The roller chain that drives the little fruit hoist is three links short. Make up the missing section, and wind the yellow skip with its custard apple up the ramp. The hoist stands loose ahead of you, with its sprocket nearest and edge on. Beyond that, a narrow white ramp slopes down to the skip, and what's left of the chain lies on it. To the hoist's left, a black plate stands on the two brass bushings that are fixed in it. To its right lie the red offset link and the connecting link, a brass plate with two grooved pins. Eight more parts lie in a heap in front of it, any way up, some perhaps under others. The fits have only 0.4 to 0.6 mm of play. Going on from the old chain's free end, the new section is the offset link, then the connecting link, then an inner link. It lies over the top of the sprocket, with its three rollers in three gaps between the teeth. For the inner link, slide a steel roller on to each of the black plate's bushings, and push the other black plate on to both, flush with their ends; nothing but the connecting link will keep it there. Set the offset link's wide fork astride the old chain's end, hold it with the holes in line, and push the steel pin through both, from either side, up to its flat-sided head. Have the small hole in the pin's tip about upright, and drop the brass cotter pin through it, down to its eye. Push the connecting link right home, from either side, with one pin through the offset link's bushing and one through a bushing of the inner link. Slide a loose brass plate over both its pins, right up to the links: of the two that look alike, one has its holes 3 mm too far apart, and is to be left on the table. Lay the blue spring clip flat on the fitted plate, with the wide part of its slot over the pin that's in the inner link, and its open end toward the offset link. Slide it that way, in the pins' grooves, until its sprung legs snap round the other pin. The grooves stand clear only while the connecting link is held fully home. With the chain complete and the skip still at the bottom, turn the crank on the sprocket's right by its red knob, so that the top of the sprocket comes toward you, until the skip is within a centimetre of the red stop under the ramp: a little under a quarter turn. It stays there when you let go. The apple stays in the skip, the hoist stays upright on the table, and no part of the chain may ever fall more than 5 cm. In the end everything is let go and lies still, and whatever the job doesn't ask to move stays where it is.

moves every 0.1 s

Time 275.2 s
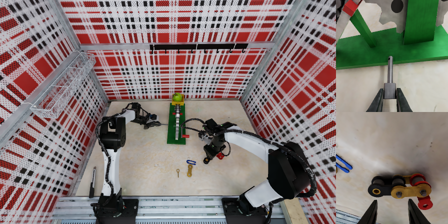C550 R556687323500600496582502557042 L479692380587548507494524403018

R507501505502492500500
R506500504502493500500
R504499504502495500500
R502498502501497500500
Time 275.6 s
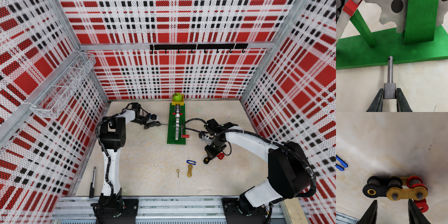C550 R558688324500600497579502562042 L479692380587548507494524403018

R501497502
R501497502
R501497501
R501497501
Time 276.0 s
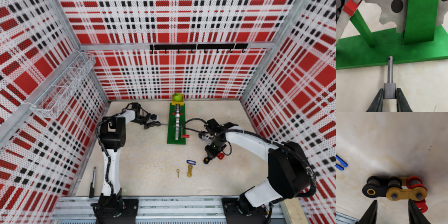C550 R558688324500600497578502562042 L479692380587548507494524403018

R501497501
R500497501
R500497501
R500498501
R500498501
R500498501
R499498501
R499498501
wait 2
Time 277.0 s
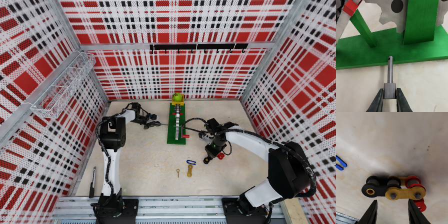C550 R558688325500600497578501562042 L479692380587548507494524403018

hold
hold
R491499495501508500528
R483499490501515500528
R476499486500522500517
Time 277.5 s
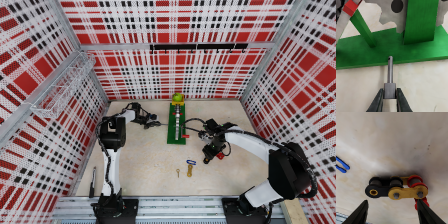C550 R555687324501600499582500557069 L479692380587548507494524403018

R474501484500526500500
R475502483499529500500
R475502484499531500500
R475503485499531500500
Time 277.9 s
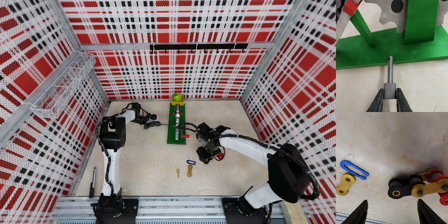C550 R547687319501600499593500537070 L479692380587548507494524403018

R474504486499532500500
R474508490499532500500
R473512493499532500500
R473518497498532500500
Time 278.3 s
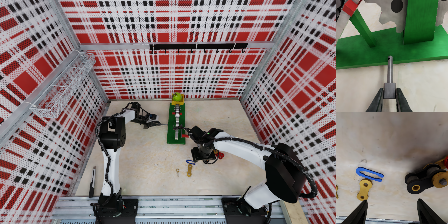C550 R540688315500600499599500510070 L479692380587548507494524403018

R473521501499530500500
R479517503500523500500
R482517503500519501500
R484517503500517501500
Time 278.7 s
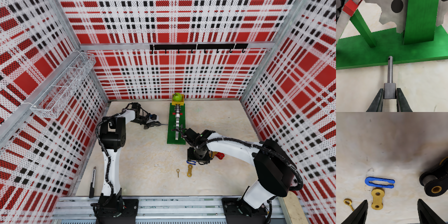C550 R535691316500600498600499491070 L479692380587548507494524403018

R484518503500515500500
R485518503500512500500
R487516502500510500500
R490513502500508500500
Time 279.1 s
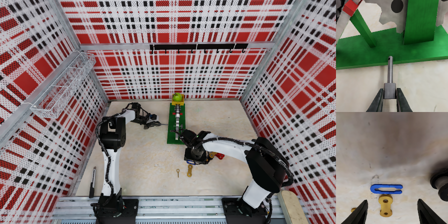C550 R531695316500600499598500478070 L479692380587548507494524403018

R493513502500505500500
R494514501
R495516501
R496517500
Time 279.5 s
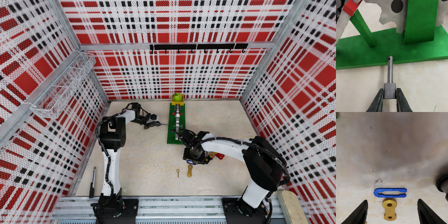C550 R530696318499600500597501475070 L479692380587548507494524403018

R497515499
R498513498
R499511497
R500511496
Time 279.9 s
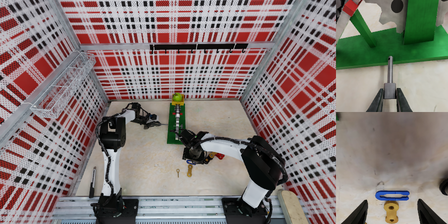C550 R529697318499600500597501475070 L479692380587548507494524403018

R500511496
R500511496
R501510496
R501507496
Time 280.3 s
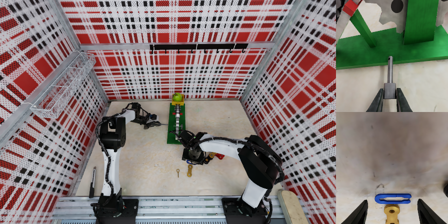C550 R529699318500600499597500475070 L479692380587548507494524403018

R501504497
hold
hold
hold
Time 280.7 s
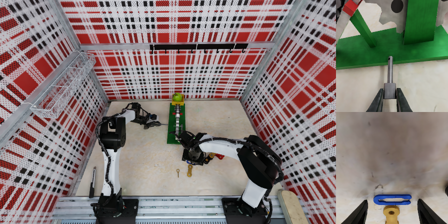C550 R529700317500600499597500475070 L479692380587548507494524403018

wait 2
R500501499
R499501499500498500500
R498502499
R498501499
hold
R500501500
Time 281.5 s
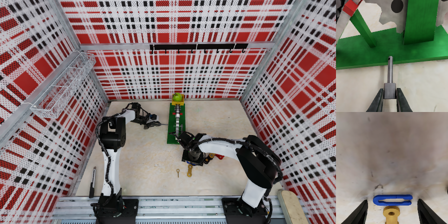C550 R529700317500600499597499475070 L479692380587548507494524403018

R500501501
R500502501
R499502501
R500502501
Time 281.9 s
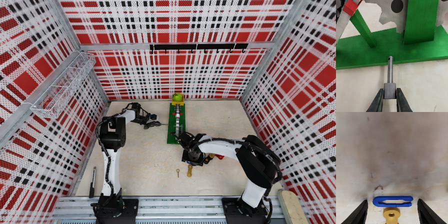C550 R529701317500600499597499475070 L479692380587548507494524403018

hold
hold
hold
hold
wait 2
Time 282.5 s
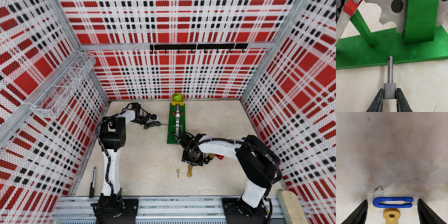C550 R529701317500600499597500476070 L479692380587548507494524403018

hold
R500500500500500500471
R500500500500500500471
R500500500500500500483
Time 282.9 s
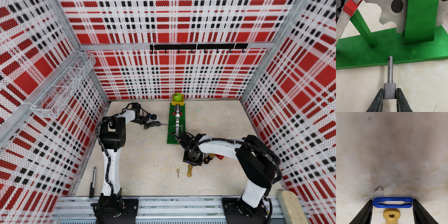C550 R529701317500600499597500476056 L479692380587548507494524403018

R500500500500500500486
R500500500500500500486
R500500500500500500486
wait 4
R500483495
R500466489
R506452485500495500490
R510440485501490502490
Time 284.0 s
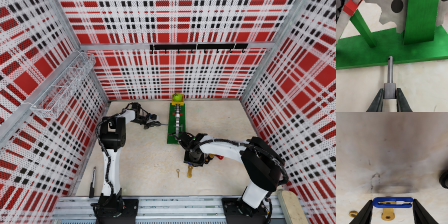C550 R530695314501600498598499479056 L479692380587548507494524403018

R518451494501483502490
R526468500500478500490
R531484506499474499490
R533490510499472499490
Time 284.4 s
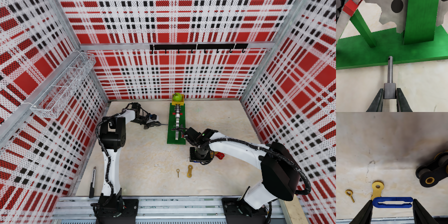C550 R537687315501600498600499498056 L479692380587548507494524403018

R532491510500470500490
R530491510501469501490
R529491511501468501490
R529491512501468501490
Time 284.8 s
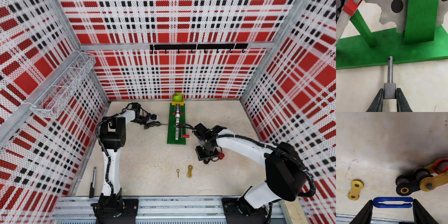C550 R545687318501600497598499521056 L479692380587548507494524403018

R527491512502469501490
R524492509502472501490
R520491507502476501490
R513491505502483501490
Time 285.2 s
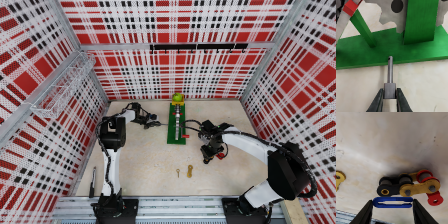C550 R553687322501600496588501547056 L479692380587548507494524403018

R510494504502487501490
R509496503502489501490
R509498503502491501490
R508498505503492501490
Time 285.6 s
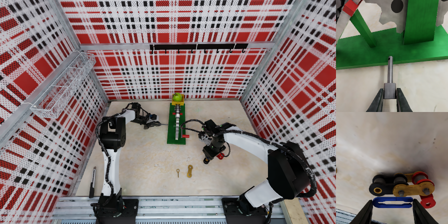C550 R556688322502600495583501556056 L479692380587548507494524403018

R507498506503492502490
R506499507503492502490
R506498507503494502490
R503497505503496501490
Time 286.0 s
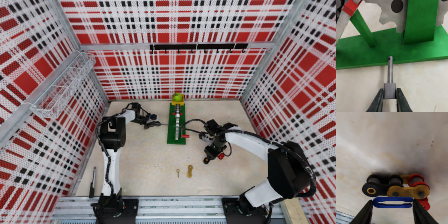C550 R558689323501600496579501561056 L479692380587548507494524403018

R501496504503497501490
R500496503
R500496503
R500496502
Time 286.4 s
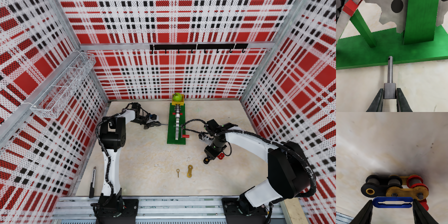C550 R558689323501600496578501563056 L479692380587548507494524403018

R500496502
R501496501
R500496502
R500497501
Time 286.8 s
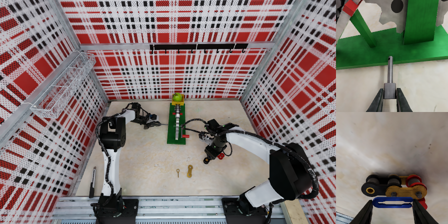C550 R558688324501600498578501563056 L479692380587548507494524403018

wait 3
R501502500
R501505500
R501506500
R501506500
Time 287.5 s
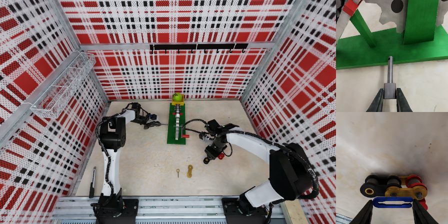C550 R559689324500600498578501563056 L479692380587548507494524403018

R500505500
R500504500
R500503500
R500503500
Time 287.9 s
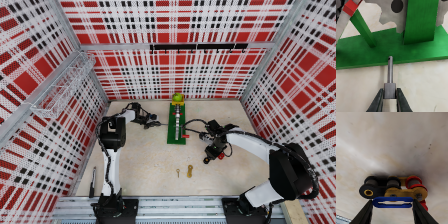C550 R559689324500600499578501563056 L479692380587548507494524403018

R500503500
R500503499
R500504499
R500504499
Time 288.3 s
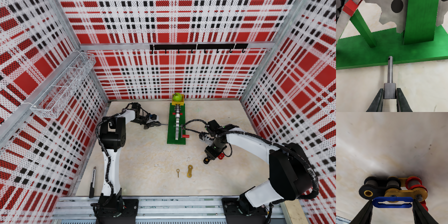C550 R559690324500600499578500563056 L479692380587548507494524403018

R500504499
R500504499
R500505499
R500505499
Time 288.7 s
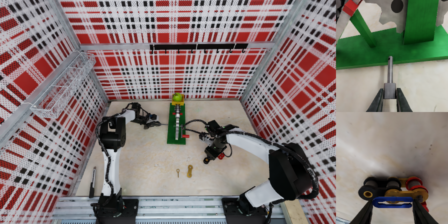C550 R559690324500600499578500563056 L479692380587548507494524403018

R500505499
R500504499
R500504499
R500503500
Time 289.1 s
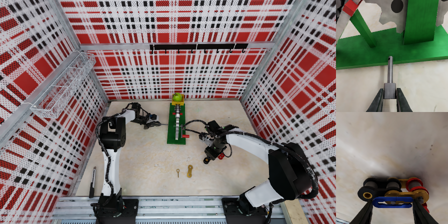C550 R559691324500600499578500563056 L479692380587548507494524403018

R500503499
R500502499
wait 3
R500501500
hold
R500502500
R500502499
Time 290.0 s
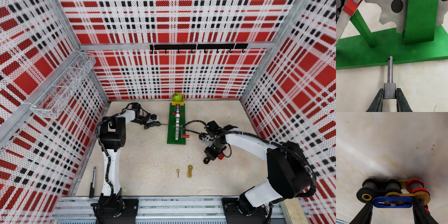C550 R559692324501600498578501563056 L479692380587548507494524403018

hold
hold
hold
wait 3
R500500500500500500514
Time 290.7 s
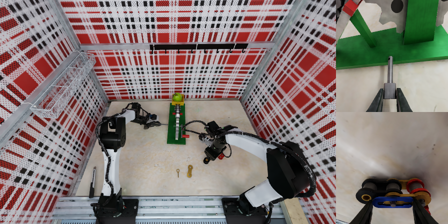C550 R559692324501600498578500563056 L479692380587548507494524403018

R500500500500500500505
hold
R500500500500500500495
hold
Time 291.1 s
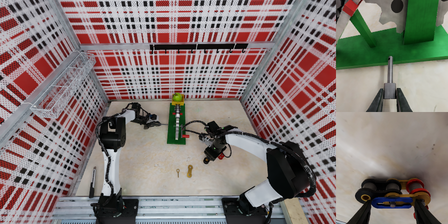C550 R559692324501600499578500563060 L479692380587548507494524403018

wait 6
R500491500
R500483500
R500483500
R499484502
R499488502
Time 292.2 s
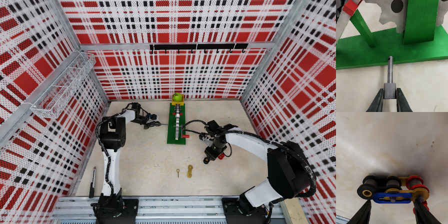C550 R559690323502600497578501563060 L479692380587548507494524403018

R499489502
R499489503
R498490504
R498491504
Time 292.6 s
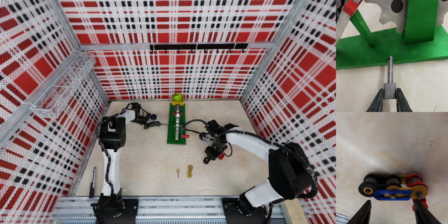C550 R559689323502600497578500563060 L479692380587548507494524403018

R499494502
R500497501
hold
hold
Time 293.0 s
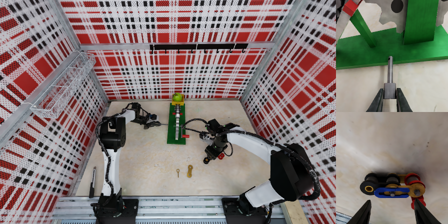C550 R559688324501600498578500563060 L479692380587548507494524403018

hold
R503502504498500503532
R506504507496499505532
R507505508495499506519
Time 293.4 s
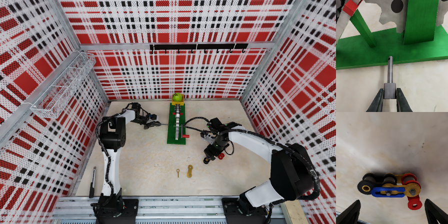C550 R560687325499600498578501562091 L479692380587548507494524403018

R503507504495498504500
R499508499495498503500
R498507496496498502500
R498509497496499501500
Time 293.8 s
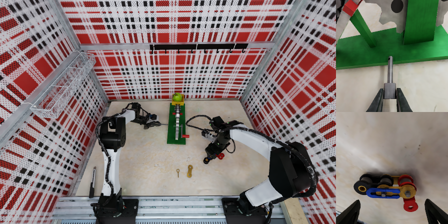C550 R562687327496600497578505563092 L479692380587548507494524403018

R498512497497499501500
R498515497497499501500
R498517497497499501500
R499519496497499501500
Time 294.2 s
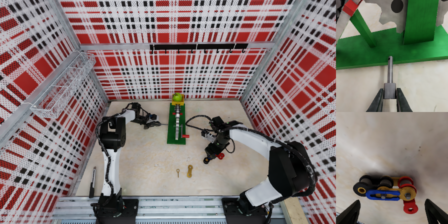C550 R561688327496600497577505563092 L479692380587548507494524403018

R499518496496500501500
R499515496496500501500
R499512497497500501500
R499511496
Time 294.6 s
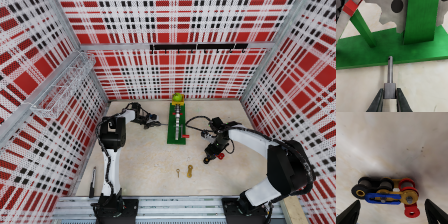C550 R561690327496600496577505563092 L479692380587548507494524403018

R499510496
R500510496
R500509496
R500507497
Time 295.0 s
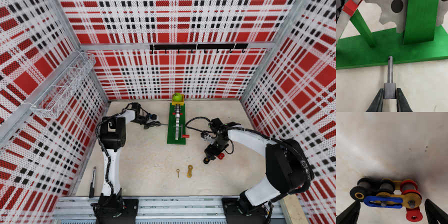C550 R561691326496600495577507563092 L479692380587548507494524403018

R500503499
hold
hold
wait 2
R500500500500500499493
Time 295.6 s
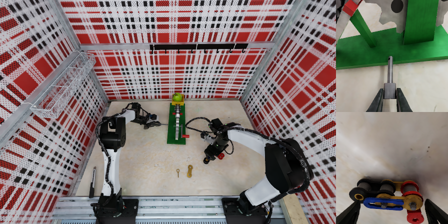C550 R561692326495600494577507563092 L479692380587548507494524403018

R501500501500500499493
R502500502500500499489
R503499503500500499493
R504499503500500500491
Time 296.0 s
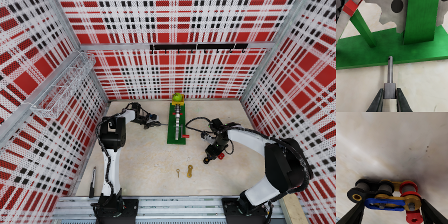C550 R562692326495600494577507563079 L479692380587548507494524403018

R503499503500500500494
R503498503
R501498502
R500498502
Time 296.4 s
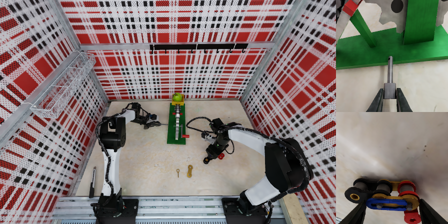C550 R562693327495600494577507563074 L479692380587548507494524403018

R500498502
R500498502
R500498502
R500499501
hold
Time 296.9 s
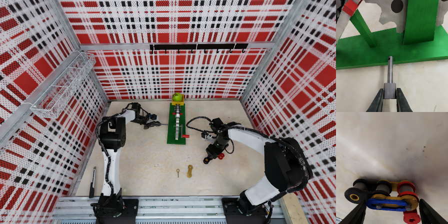C550 R562692327495600494577508563074 L479692380587548507494524403018

hold
hold
R500498500
R500498500
R500498501
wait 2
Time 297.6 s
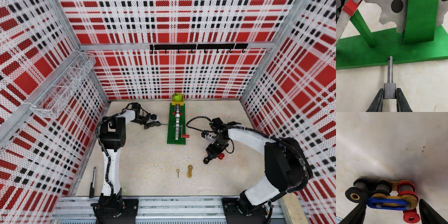C550 R562692327495600494577508563074 L479692380587548507494524403018

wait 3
R502499501
R502499502
R503499502500500500485
R503500502500500500485
R502500501500500500492
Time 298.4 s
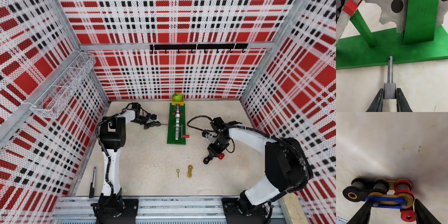C550 R563692328495600494578507563060 L479692380587548507494524403018

hold
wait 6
R500499500
R500497500
R500497500
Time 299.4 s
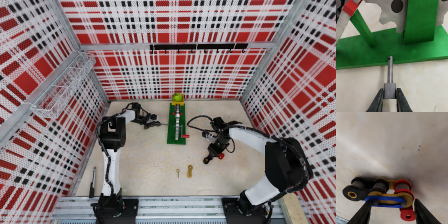C550 R563691328495600494577507563060 L479692380587548507494524403018

R500498501
hold
hold
R497500499500500500515
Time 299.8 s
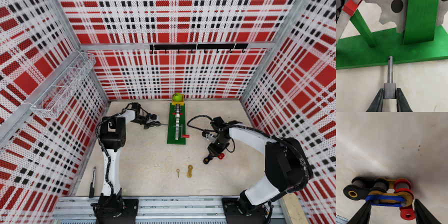C550 R563691328495600494577508563063 L479692380587548507494524403018

R495501497500500500515
R496501497500501500509
R497501497
R497501497
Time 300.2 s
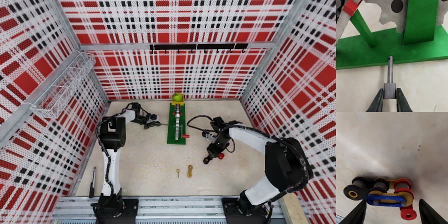C550 R563691328495600494577508563074 L479692380587548507494524403018

R497501497
R497501497
R497502497
R498502497
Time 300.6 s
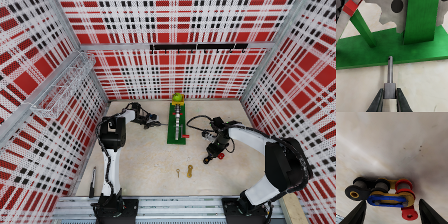C550 R563691327496600493578508562074 L479692380587548507494524403018

R499503498
R499503500
R499501502
R499501502
